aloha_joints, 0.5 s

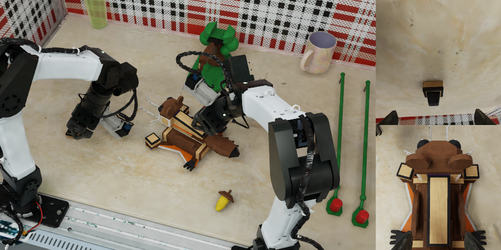R joints 29 89 61 -30 -25 -34, 296 -62 124, 21 60 -77, 94 -33 0, 54. L joints -28 98 63 -69 -22 60, 238 254 62, -2 45 -89, -100 1 2, 82. Camera -397 -216 952, 62 17 -77, 27 -96 0
[-0.481, 1.708, 1.102, -1.212, -0.392, 1.050, 0.87, 0.498, 1.550, 1.064, -0.531, -0.444, -0.598, 0.57]

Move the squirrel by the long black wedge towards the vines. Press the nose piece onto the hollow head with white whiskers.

[-0.459, 1.695, 1.112, -1.230, -0.448, 1.056, 0.88, 0.499, 1.550, 1.061, -0.530, -0.448, -0.598, 0.56]
